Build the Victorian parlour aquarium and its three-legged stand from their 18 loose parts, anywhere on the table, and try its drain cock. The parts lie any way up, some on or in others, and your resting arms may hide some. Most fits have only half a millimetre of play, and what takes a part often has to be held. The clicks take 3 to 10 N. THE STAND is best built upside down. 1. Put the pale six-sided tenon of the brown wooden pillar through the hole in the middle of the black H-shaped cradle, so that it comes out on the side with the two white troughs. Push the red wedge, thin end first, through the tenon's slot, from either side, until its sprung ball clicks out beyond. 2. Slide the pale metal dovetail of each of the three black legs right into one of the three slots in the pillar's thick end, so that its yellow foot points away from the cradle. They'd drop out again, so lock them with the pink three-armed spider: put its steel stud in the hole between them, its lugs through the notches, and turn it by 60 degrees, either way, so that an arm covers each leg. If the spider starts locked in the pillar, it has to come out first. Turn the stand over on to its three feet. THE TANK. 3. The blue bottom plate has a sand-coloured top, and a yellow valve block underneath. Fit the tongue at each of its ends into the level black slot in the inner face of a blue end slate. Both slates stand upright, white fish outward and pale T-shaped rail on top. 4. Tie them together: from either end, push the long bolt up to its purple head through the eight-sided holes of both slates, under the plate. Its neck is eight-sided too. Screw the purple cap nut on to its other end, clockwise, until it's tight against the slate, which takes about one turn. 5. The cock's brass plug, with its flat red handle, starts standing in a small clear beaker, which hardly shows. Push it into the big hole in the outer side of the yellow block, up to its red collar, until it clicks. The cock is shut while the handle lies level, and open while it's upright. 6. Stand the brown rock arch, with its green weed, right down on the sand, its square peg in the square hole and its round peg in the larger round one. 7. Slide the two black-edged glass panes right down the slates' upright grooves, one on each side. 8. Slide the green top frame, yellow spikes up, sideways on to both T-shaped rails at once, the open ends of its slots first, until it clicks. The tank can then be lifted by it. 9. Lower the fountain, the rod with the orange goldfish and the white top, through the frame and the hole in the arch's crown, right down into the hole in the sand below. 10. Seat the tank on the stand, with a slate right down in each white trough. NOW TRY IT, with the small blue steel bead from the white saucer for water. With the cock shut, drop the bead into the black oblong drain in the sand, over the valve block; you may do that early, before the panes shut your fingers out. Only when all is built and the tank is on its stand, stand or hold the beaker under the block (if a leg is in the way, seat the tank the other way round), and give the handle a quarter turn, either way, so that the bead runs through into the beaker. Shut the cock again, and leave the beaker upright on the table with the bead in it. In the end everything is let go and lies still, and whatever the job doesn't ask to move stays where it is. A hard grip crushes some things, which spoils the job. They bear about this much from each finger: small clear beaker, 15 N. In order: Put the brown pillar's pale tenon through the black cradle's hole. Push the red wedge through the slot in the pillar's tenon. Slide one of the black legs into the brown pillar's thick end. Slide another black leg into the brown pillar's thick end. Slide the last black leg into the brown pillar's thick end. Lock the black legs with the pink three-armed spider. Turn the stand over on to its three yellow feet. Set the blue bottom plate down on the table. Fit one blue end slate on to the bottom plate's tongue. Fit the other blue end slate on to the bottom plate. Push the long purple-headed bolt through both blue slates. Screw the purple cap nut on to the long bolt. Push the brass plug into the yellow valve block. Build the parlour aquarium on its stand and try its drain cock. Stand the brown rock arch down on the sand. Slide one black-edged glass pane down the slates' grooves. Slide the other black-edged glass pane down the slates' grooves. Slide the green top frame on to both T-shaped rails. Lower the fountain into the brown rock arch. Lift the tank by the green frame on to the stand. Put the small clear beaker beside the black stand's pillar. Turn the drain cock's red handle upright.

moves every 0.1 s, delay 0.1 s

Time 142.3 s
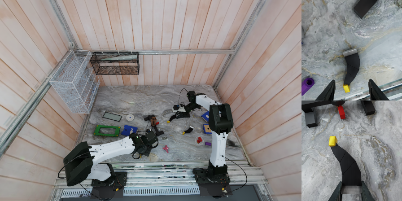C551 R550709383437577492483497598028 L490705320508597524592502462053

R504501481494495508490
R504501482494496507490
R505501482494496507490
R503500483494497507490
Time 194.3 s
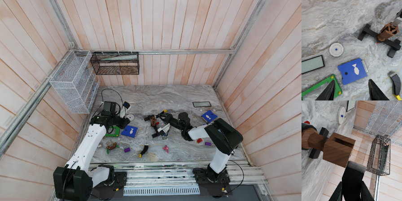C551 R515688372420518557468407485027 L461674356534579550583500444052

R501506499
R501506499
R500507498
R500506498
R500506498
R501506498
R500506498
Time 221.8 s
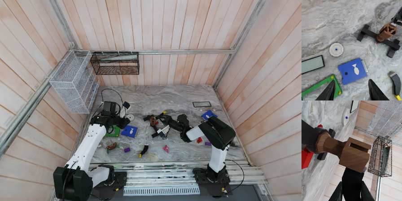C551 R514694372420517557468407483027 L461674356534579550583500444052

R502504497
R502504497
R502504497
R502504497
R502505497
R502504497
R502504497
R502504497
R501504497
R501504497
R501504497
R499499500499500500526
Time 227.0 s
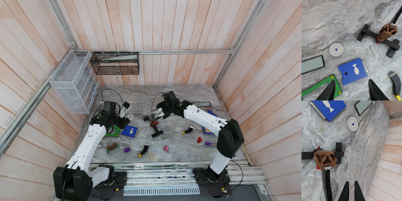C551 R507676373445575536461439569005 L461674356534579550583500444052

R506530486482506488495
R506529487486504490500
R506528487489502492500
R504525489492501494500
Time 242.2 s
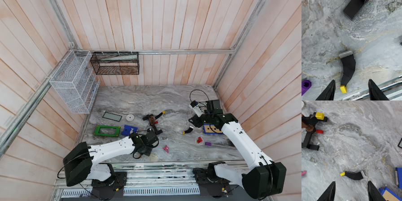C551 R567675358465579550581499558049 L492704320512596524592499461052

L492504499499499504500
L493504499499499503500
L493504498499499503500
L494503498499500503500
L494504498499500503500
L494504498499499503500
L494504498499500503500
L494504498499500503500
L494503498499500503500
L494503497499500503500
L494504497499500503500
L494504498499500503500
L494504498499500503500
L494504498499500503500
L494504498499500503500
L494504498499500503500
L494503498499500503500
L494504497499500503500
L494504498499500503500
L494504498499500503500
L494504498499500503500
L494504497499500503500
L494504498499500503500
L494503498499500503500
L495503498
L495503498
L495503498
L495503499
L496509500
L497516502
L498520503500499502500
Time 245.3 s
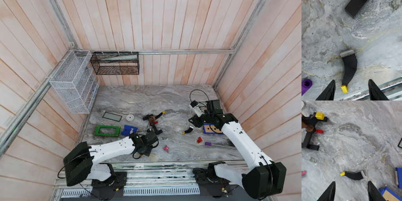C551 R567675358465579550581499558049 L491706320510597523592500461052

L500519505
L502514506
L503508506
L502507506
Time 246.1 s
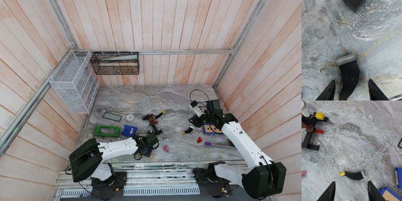C551 R567675358465579550581499558049 L492714321509597523592501462052

L500506504
L499503504
L499502503
L498502502
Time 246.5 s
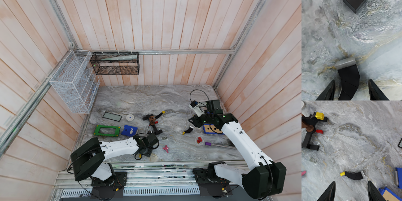C551 R567675358465579550581499558049 L492715321509597524593500462052

L498502501
L497502501
L497502501
L497502501
L498502501
L498502501
L498502502
L498502502
L498502501
L498501501
L498501501
L498501501
L498501501
L498501501
L498501501
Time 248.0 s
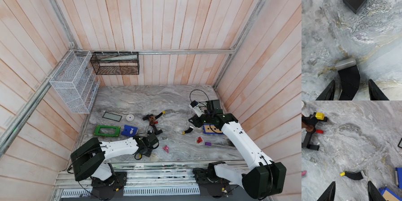C551 R567675358465579550581499558050 L492715322509597524592500462052

L498501501
hold
hold
hold
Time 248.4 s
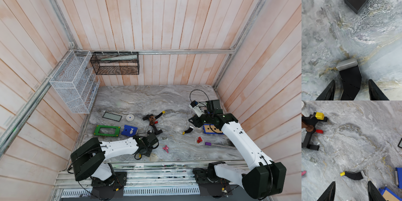C551 R567675358465579550581499558050 L492715322509597524592501462052

hold
L500501500500500500460
L500501499500500500460
L500500500500500500479
L501501499500500500486
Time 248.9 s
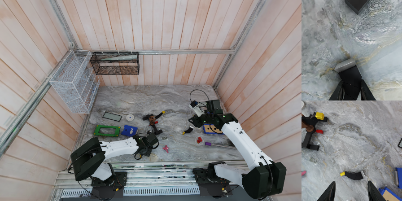C551 R567675358465579550581499558050 L491715322508597524592502461027

L501501499500500500486
L501501499500500500486
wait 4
L500489499
L500477499
L500465501500501499490
L502455504501502497490
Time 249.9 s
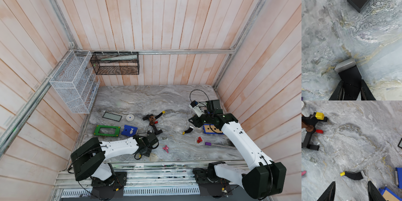C551 R567675358465579550581499558050 L490713322506597523592503461027

L504453511504509493490
L502458514505516492490
L501467517506521492490
L505472518508525491490
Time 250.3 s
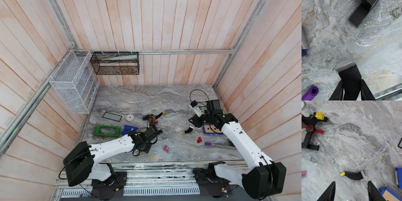C551 R567675358465579550581499558050 L490703326514595527589500454027

L510474519511528490490
L513474521513529488490
L513475521516530488490
L513476521517529489490
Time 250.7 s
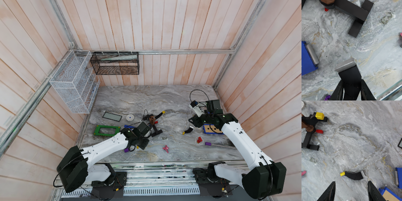C551 R567675358465579550581499558050 L489699332525592529577499436027

L515474521520529489490
L516472522521529489490
L516471523523528489490
L516470524525527490490
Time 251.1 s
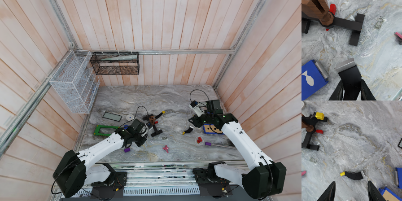C551 R567675358465579550581499558050 L489697337537587534560506420027

L517469524527526490490
L517467524528526491490
L516465525529525491490
L516463525530524492490
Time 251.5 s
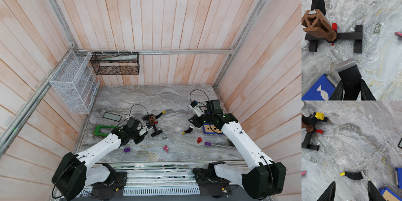C551 R567675358465579550581499558050 L489695343546579540543519412027

L516462524532523493490
L516461523533523493490
L516461523534522494490
L515460524534521494490
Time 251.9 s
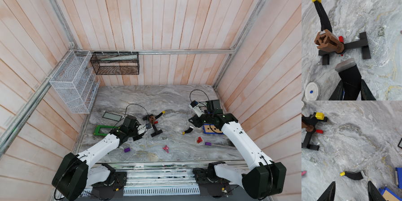C551 R567675358465579550581499558050 L489693348553571546529535411027

L515459523535520495490
L514459523535520496490
L514461522535519498490
L513462522535518499490
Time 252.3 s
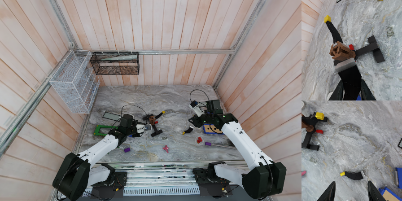C551 R567675358465579550581499558050 L490689354561559553514558420027

L513462521536517499490
L512461521536516500490
L511460520537516500490
L511458520538515501490
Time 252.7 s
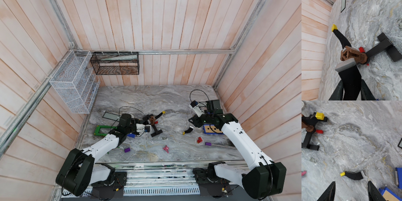C551 R567675358465579550581499558050 L491687360565549558501576435027

L510458519538514502490
L510458518538514502490
L509458518538513503490
L509459517538512503490
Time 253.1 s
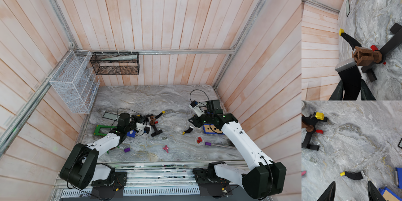C551 R567675358465579550581499558050 L491684365568538563490590457027

L508458516538511504490
L508458515539511504490
L507458515539510505490
L507458514539509506490
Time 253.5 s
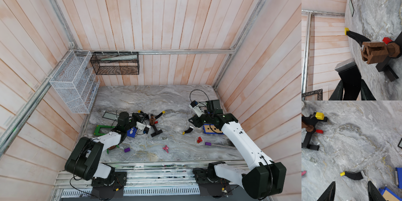C551 R567675358465579550581499558050 L492682370570529566481596478027

L507465511535508505490
L506471509532507503490
L505478505525506500490
L505481502519505498490
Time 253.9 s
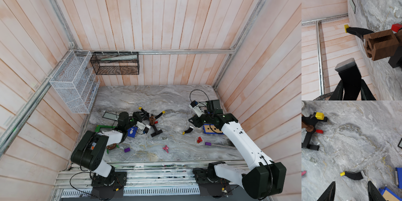C551 R567675358465579550581499558050 L492683374571520568472596502027

L505479500516505497490
L505474500515504496490
L505476499513504496490
L504479499512504496490
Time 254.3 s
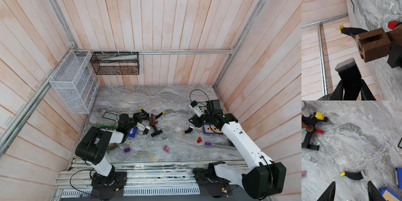C551 R567675358465579550581499558050 L492685374571517568471596506027

L504482499511504496490
L504484499510504497490
L504483499510504497490
L504479499510504496490
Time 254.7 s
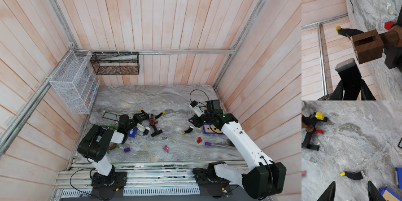C551 R567675358465579550581499558050 L492687374571517568471595507027

L504477499510504496490
L504476499510504496490
L504476500509504496490
L504477500509504496490
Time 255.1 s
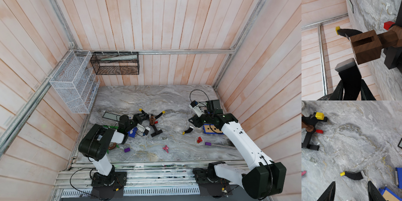C551 R567675358465579550581499558050 L492687374572516568471595508027

L504477499509504496490
L504477499509504496490
L504477499509504496490
L504477499508504497490
